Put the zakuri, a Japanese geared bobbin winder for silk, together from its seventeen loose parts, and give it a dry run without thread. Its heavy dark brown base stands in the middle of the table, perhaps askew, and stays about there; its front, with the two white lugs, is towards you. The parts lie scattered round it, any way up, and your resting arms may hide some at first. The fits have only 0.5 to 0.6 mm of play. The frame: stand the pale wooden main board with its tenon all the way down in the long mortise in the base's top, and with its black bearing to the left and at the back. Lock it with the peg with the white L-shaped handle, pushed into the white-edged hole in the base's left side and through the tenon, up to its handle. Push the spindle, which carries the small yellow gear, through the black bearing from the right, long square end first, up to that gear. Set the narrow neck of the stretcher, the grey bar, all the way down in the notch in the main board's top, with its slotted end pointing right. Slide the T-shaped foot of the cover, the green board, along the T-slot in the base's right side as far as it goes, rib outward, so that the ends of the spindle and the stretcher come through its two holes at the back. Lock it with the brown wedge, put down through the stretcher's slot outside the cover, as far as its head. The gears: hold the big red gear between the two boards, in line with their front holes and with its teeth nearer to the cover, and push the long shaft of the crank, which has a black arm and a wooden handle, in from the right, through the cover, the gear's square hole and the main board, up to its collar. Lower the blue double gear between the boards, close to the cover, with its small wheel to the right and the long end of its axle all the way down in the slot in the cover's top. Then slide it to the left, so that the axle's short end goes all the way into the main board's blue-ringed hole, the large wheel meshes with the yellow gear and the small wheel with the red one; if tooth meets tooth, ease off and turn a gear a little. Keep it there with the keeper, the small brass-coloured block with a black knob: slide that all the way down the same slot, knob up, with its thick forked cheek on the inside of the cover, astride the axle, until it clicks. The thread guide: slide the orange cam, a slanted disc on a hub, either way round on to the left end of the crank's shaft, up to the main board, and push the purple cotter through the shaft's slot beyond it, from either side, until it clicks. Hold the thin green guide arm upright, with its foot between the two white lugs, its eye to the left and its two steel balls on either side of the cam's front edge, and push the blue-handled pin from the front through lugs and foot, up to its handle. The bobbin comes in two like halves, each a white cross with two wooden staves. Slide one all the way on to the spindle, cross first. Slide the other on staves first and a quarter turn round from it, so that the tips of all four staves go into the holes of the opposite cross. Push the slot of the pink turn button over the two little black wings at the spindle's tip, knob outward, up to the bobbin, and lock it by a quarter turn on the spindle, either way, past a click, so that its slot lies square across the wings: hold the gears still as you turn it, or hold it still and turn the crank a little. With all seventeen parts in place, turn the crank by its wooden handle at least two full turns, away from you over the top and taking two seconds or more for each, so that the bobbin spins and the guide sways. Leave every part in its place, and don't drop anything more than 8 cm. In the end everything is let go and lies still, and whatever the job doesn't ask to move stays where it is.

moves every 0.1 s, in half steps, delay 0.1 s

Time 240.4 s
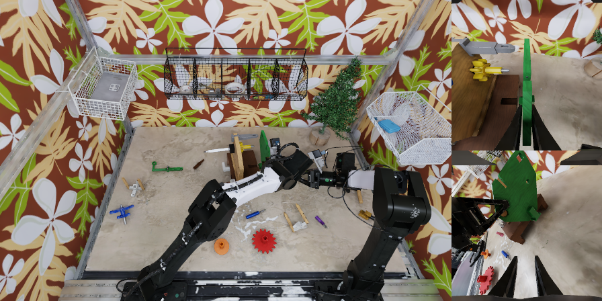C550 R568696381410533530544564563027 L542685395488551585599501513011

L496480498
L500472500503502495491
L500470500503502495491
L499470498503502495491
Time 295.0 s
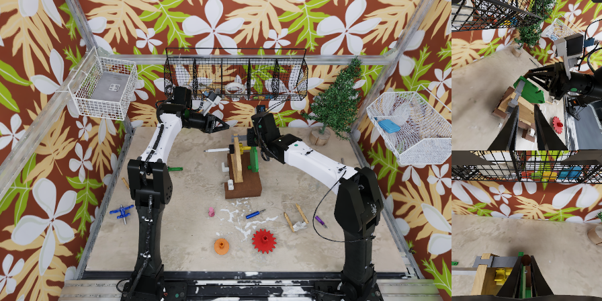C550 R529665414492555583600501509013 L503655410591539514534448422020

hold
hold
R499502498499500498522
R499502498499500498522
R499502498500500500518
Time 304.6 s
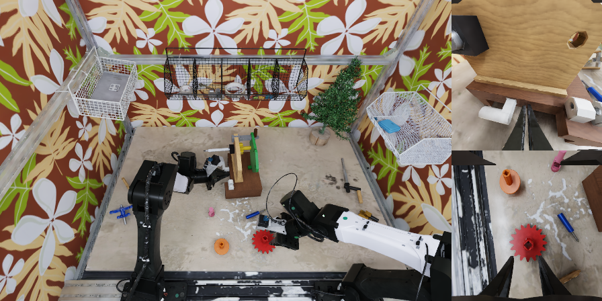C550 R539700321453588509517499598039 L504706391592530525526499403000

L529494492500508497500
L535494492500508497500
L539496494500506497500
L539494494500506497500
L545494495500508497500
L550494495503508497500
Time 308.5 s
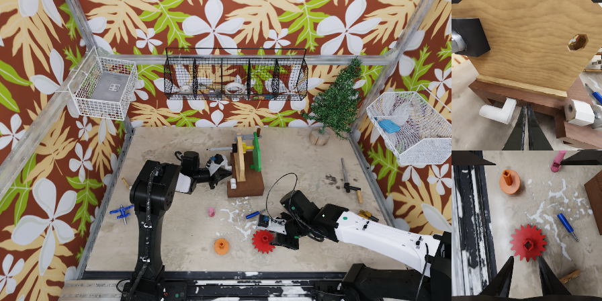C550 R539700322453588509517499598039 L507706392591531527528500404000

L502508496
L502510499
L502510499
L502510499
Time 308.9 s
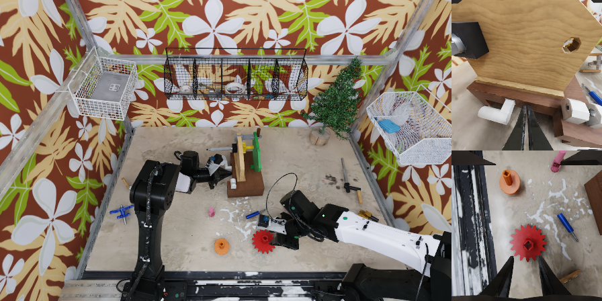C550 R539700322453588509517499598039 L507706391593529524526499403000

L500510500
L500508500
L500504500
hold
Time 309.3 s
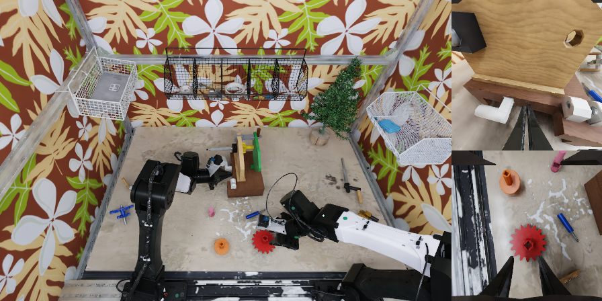C550 R539700322453588509517499598039 L507707391593529524525498403000

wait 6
R489512506503502500500
R479524512504504502500
R476538514
R475546507
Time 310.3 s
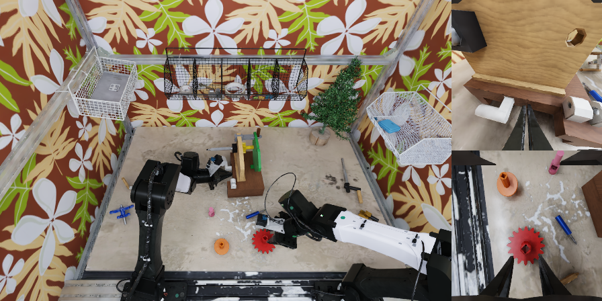C550 R537701323453587511518497598039 L507707391592530524526498403000

R482550499
R486548496497502500500
R493536495
R499524496
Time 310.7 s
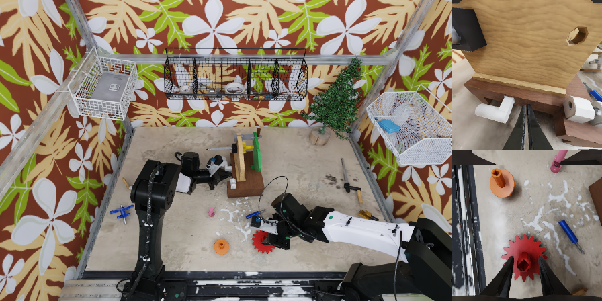C550 R533707324452587512518497598039 L507707391592530525526498404000

R502516493
R505514491
R508516488
R510518487496500495500
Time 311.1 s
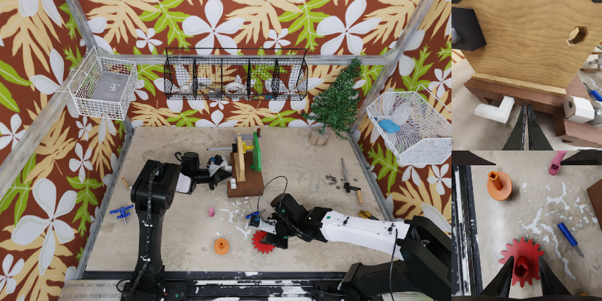C550 R532707325451586513519496598039 L507707391592530525526498404000

R508516488496500495500
R505510491
R503504497
hold
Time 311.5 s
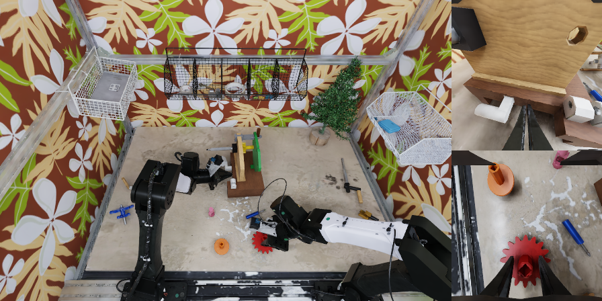C550 R533709324453587511519497598039 L507707391592530525526498404000

hold
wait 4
R502502499499500498461
R502502499499500498461
R502502499500500500482
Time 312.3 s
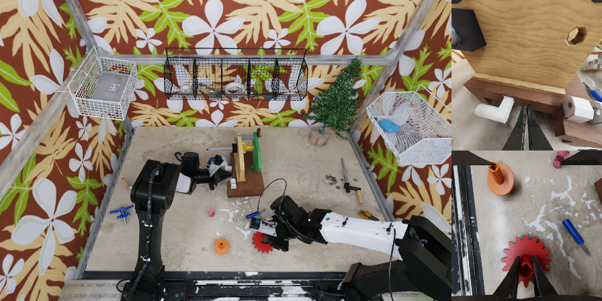C550 R533709324453587511519497598020 L507707391592530525526498404000

R502502499500500500481
R502502499500500500481
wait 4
R505484496497500497490 L483500495500502500500
R507466492 L464502490500504500500
R510436500492500496490 L445498483506508501500
R507408512490502498490 L430496480511510501500
R506374549487506503490 L454460468538522503500
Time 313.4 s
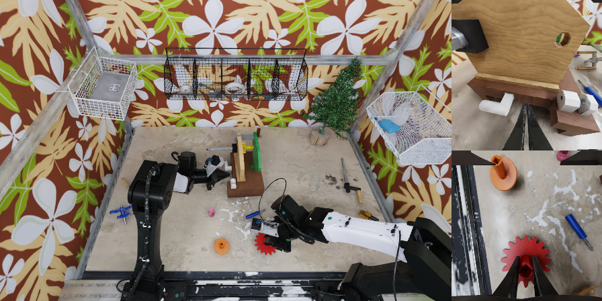C550 R535707323456590508519500598020 L503706390593529523524500403000

R514360571484508505490 L485426453562534504500
R533362579478510508490 L523396436584544502500
R546374570471508505490 L542382425598550501500
R557390554469506507490 L559394414602550500500
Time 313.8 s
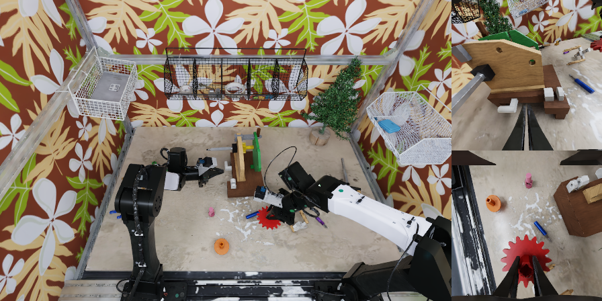C550 R537685339454588510530505595020 L500691385596523518510531406000

R556396547473506511490 L563406409604548498500
R545416528479502512490 L569422404606546494500
R533432515484500513490 L572428404608542490500
R513456497490496510490 L583450405601536485500
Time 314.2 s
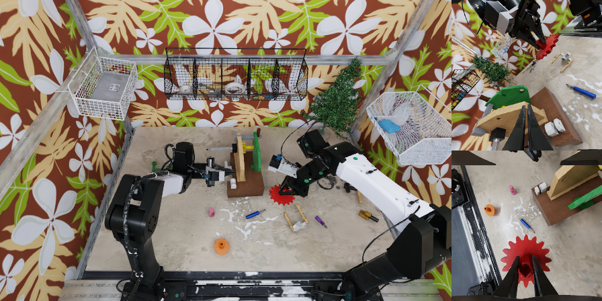C550 R547671351452588506539515591020 L511673370599515502490576436000

R498470488493494508490 L589472410593530484500
R492478486496492508490 L588506437562518488500
R489478493499492508490 L579528464537506491500
R489476499502494509490 L565532494517496496500
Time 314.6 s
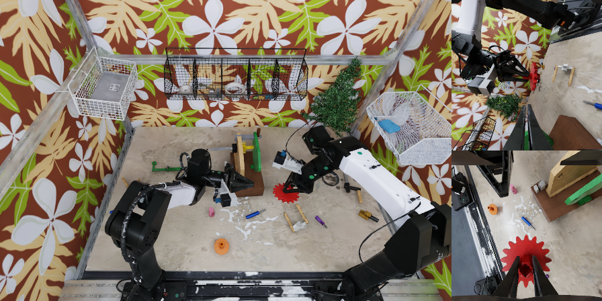C550 R550670351452588502540519590020 L526667353599509486488596475000

R488476502502494509490 L554540510504492499500
R490480500503496507490 L535536521497488503500
R494488499 L520526525497488503500
R497496497 L510522528495488504500
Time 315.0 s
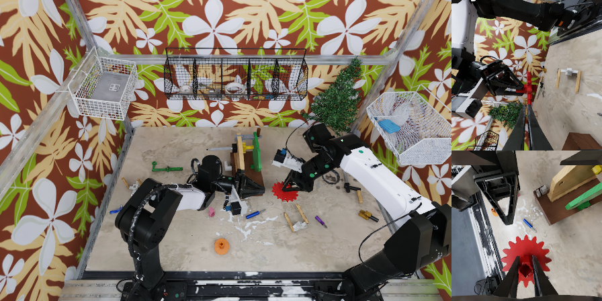C550 R548667351449586502537520591020 L533669350598507484490598482000

L509522527494490505500
L507522525494490505500
L507522525494490505500
L506522521493492503500
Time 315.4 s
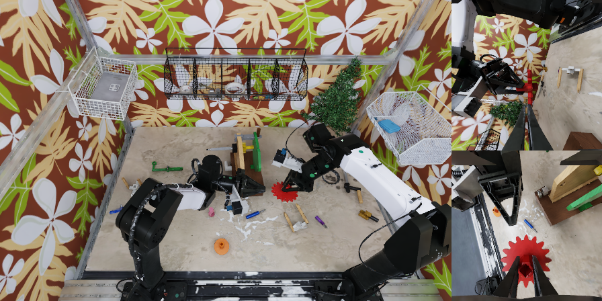C550 R548667350448586501536520591020 L534669351599507486490598482000

L503520513493494503500
L501510507
hold
hold
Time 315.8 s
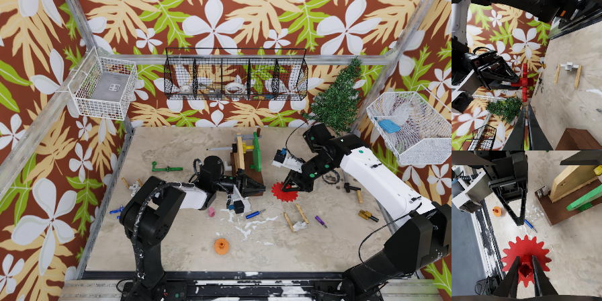C550 R548667350448586501536520591020 L534672353599509489489597479000

hold
hold
hold
hold
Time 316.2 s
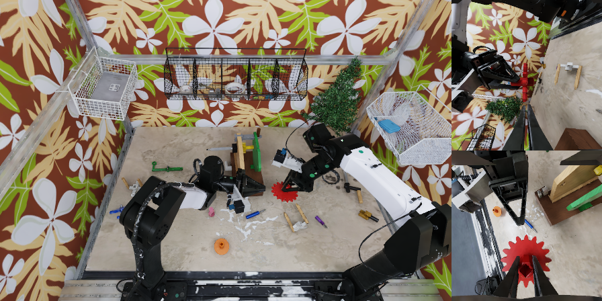C550 R548667350448586501536520591020 L534672353599509489489597478000

hold
L516498500502500499529
L531498501500500497529
L546498499500500497520
L550504498
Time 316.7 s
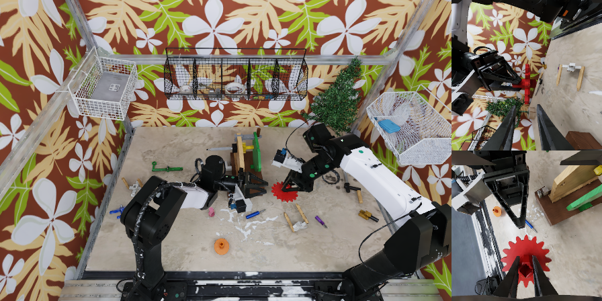C550 R548667350448586501536520591020 L537671353599508488490597479029

L547506498
L544504498
L528504500
L514504502
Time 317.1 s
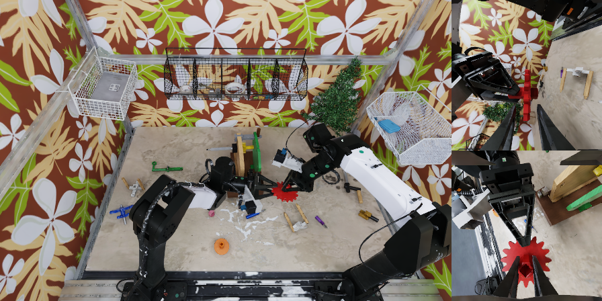C550 R548667350448585502536520591020 L544672352599508488489597478029

L505504503
L503504503
L503502503
L503504500
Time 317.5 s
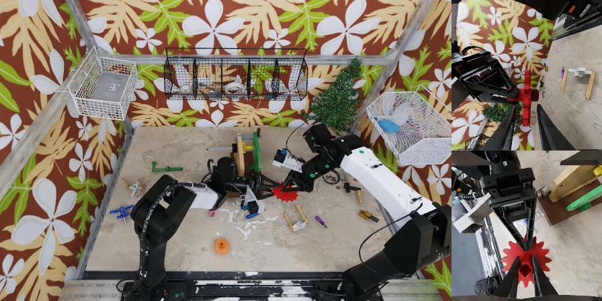C550 R548667350448585502536520591020 L545672352599508489490597478029

hold
hold
hold
L502500499500502500471
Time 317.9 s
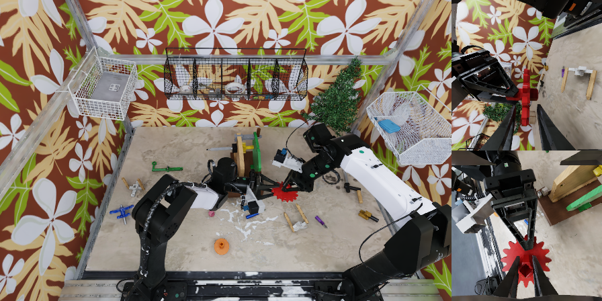C550 R548667350448585502536520591020 L545672352599508489490597478029

L500500497500502500471
L500500500500502500489
L498502501498500501492
L498500501498500501492
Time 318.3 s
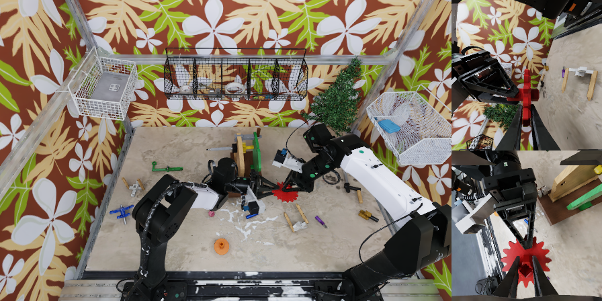C550 R548667350449586501536520591020 L546672352599507489490597479009

L498500501498500501492
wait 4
R498500501500500500514
R498500501500500500510
R498500501500500500509
hold
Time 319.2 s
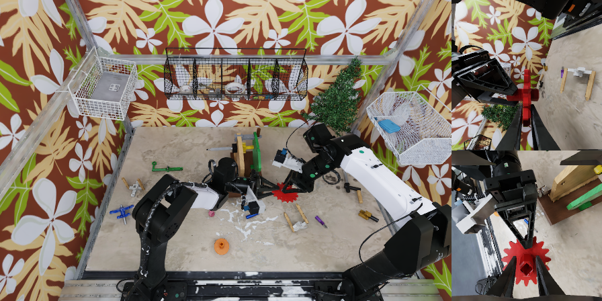C550 R548667350449586501537520591030 L546673352599508488489597477009

L500494500
L500494500
L500494500
L500494500
L500494500
L500494500
L500496500
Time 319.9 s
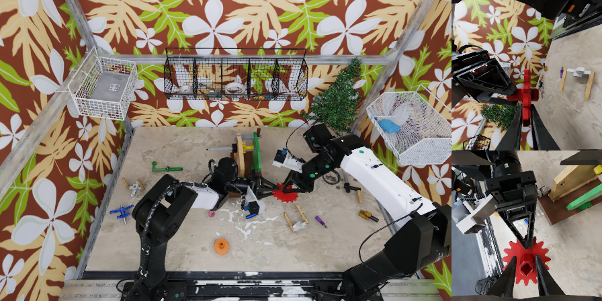C550 R548667350449586502537520591030 L546673352599508488489597477009

hold
hold
hold
hold
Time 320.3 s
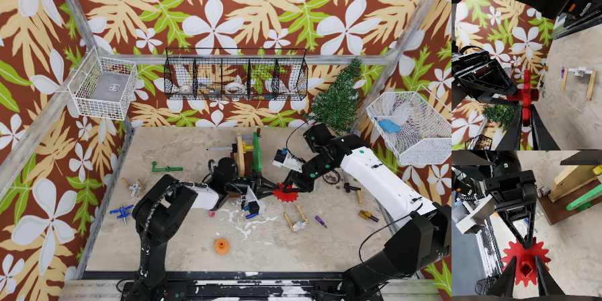C550 R548667350449586502537520591030 L546672352599508489490597478009

hold
R512486496497498500500
R522470492
R535452492
R544450488493498498500
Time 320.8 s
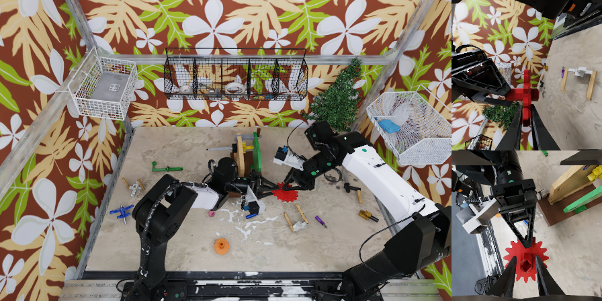C550 R549663351448585504536518591030 L546672352599508489490597478009

R562454491489508496500
R577464494483516495500
R608498497478534492500
R632526499474546490500
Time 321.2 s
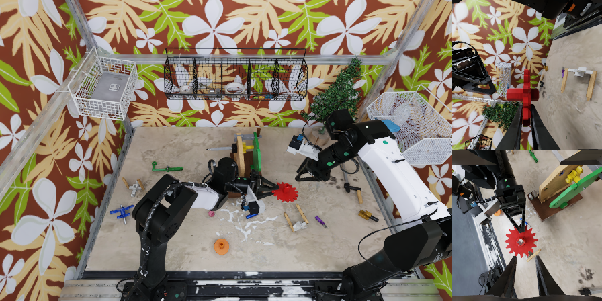C550 R559653353449586509543517589030 L546672352599508489490597478009

R643558490473558489500
R646574480473564489500
R635588473480570488500
R629592478487576487500
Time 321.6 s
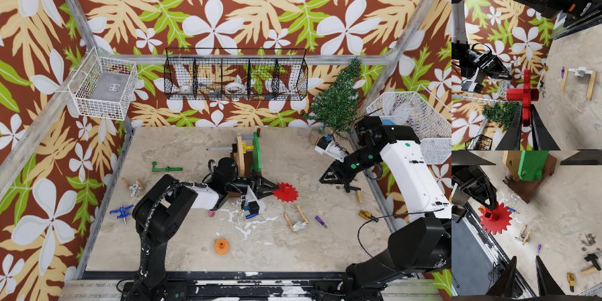C550 R581661353456589512569525568030 L546672352599508489490597478009

R614608485496582488500
R606616497503588487500
R589620515514592489500
R582616534525594490500
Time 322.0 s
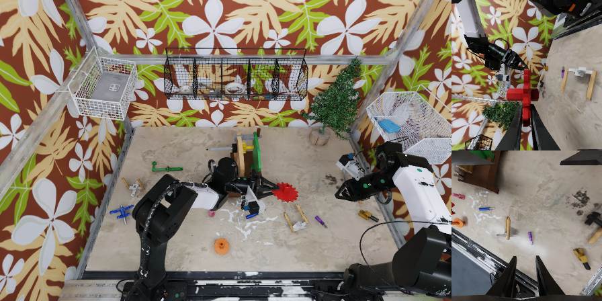C550 R597679348468592522592524532030 L546672352599508489490597478009

R572602558539590491500
R574586576552586491500
R586562598558570486500
R600540612563556480500
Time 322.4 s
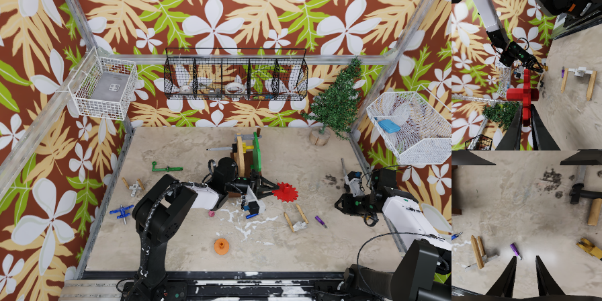C550 R605699350484590542598520496030 L546672352599508489490597478009

R616522612554536475500
R620520598543522471500
R605512572529512472500
R583506552520506474500
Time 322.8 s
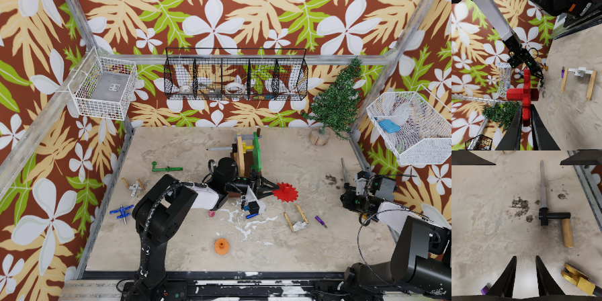C550 R619707363500580559597514480030 L546672352599508489490597478009

R554492536514502479500
R537486524510500484500
R525488516508500488500
R521494506505502491500
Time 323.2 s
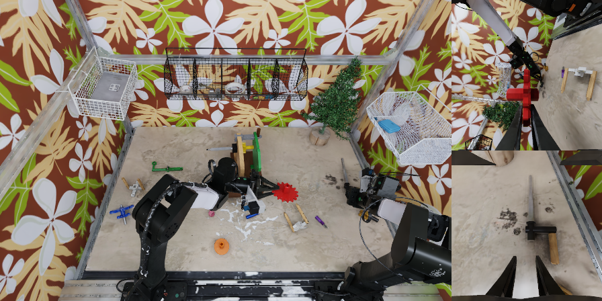C550 R625708368506577564598509480030 L546672352599508489490597478009

R518498503504502492500
R517500502502502493500
R513502500
R507504499
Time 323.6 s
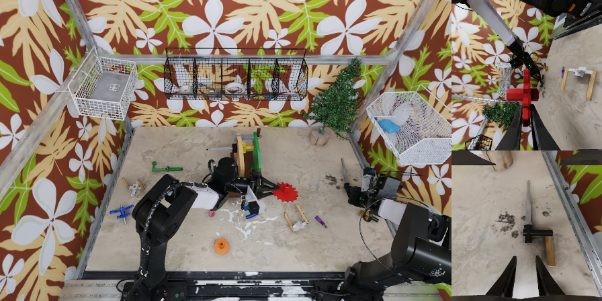C550 R626707369508575565598507480030 L546672352599508489490597478009

R503504497
R500504497
R499504496
R497504497
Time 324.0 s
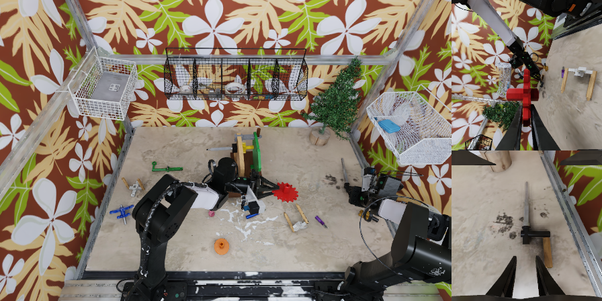C550 R627707369509575565598505480030 L546672352599508488490597478009

R497504497
R497504497
R497504497
R497504497
R497504497
R497504497
R497504497
R497504497
R497502497
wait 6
R500510513501500502504
R500520526
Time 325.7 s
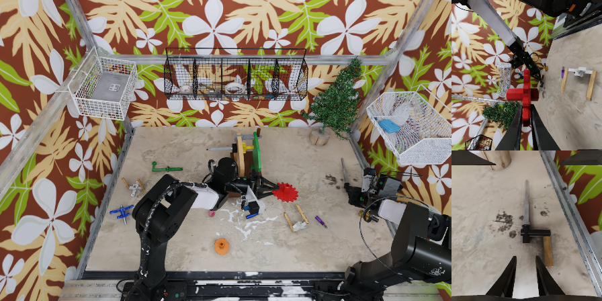C550 R627707369509576565598505480030 L546672352599508488490597478009

R502530537
R505526545506502501500
R507512553509500498500
R511502558513500497500
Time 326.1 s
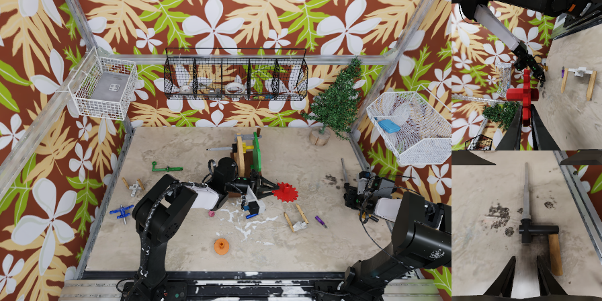C550 R627716370507579561598507479033 L546672352599508488490597478009

R511494545510502497500
R505494529509502498500
R502494519
R503494516
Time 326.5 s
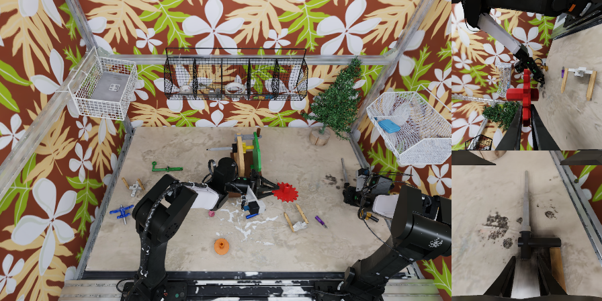C550 R628716374508577564598507480033 L546672352599508488490597478009

R501494514
R501494514
R502494512
R503494510
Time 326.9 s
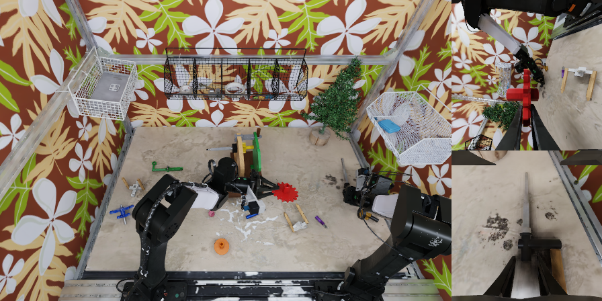C550 R628716375508576565598507479033 L546672352599508488490597478009

R503494507
R502494506
R501496504
R501496502
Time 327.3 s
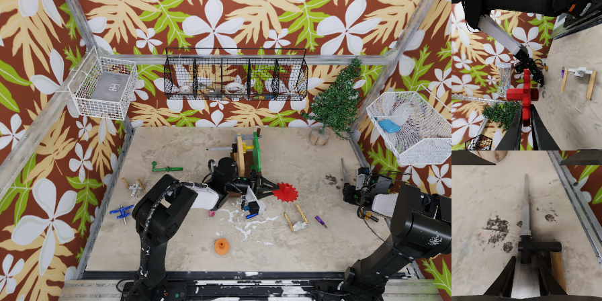C550 R628716376508576565598508479033 L546672352599508488490597478009

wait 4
R501498502500500500467
R501498502500500500467
R500498500500500500486
R500498500500500500486
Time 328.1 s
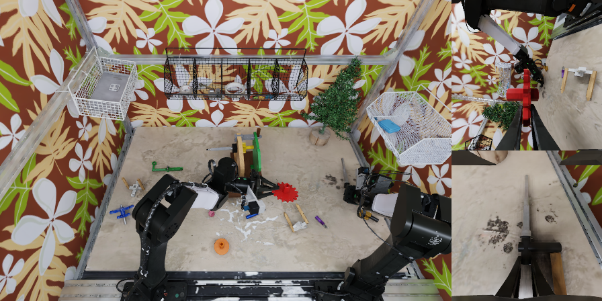C550 R628716376508575565598507479015 L546672352599508488490597478009

R500500500500500500486
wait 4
R499482496497500500490
R498464494496500501490
R498438494 L505502522482492509492
R499418496499496498490 L509502547463486517492
R501386502515480477490 L512494582436472529492
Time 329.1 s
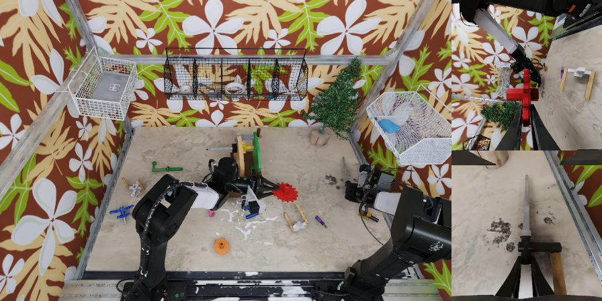C550 R628710376508576564597507479015 L546672353599509488488596475009

R500366503530462458490 L511490606416460536492
R484376493544442434490 L499490614397448544492
R472394487552432417490 L487496605385442549492
R448430477553426406490 L472500579379436551492
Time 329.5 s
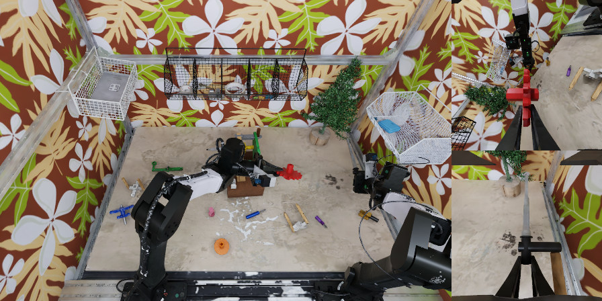C550 R628691377511562577599489495015 L550665368598520499483580443009

R434440481555424399490 L460502558378432552492
R403440485562418399490 L446504525379428554492
R378438488568412399490 L436500503382424554492
R348452489563408416490 L423500472386418553492
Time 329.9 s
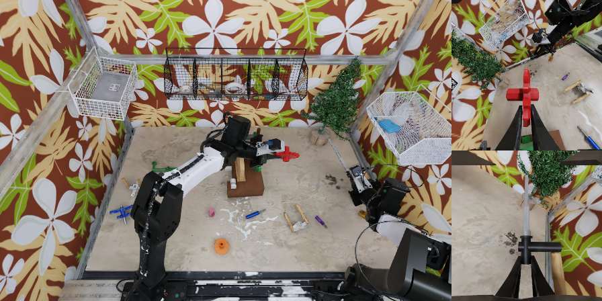C550 R619688372502542591583448521015 L547657377590543511494537407009

R326464488559406432490 L416498447392414554492
R318474487551406451490 L413504424400406555492
R317490483542406466490 L416496406412402553492
R331492495541402475490 L425508407428394548492
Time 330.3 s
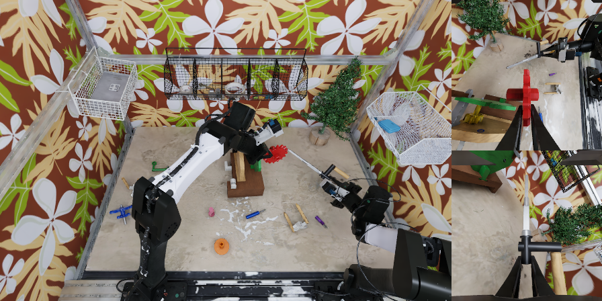C550 R593686372467524591549422538015 L538654373570569516530491405009

R344490507546398481490 L427516415442384546492
R430476551562418475490 L440546448464376542492
R504460582580436472490 L454566481483370537492
R572460583591464463490 L464600513503370529492
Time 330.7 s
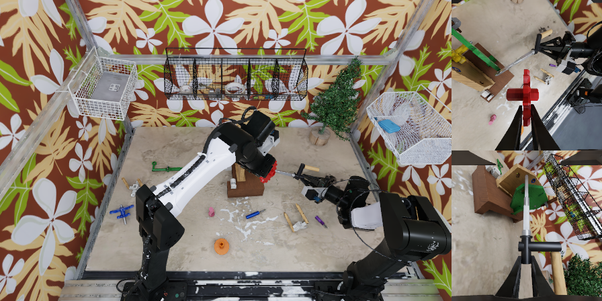C550 R575688378432515572523412540015 L533658359543588521574479436009

R605468572593482456490 L470630537513374526492
R548484531568490463490 L475640558522390521492
R485496504544490475490 L484634572531408516492
R449498485523490487490 L482594576529436510492
